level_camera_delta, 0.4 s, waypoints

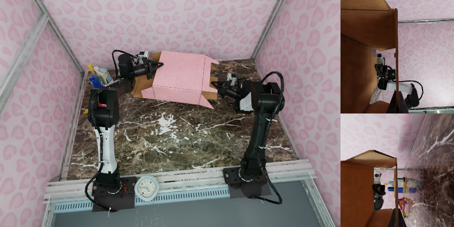R 220 774 666, -83 -1 55, 1 100 2, 2. L -63 652 691, 95 -1 32, 0 -100 -3, 2. Camera 869, -2 85 52, 100 3 0

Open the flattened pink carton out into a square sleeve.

R503503495497501501498 L501505502496498500498
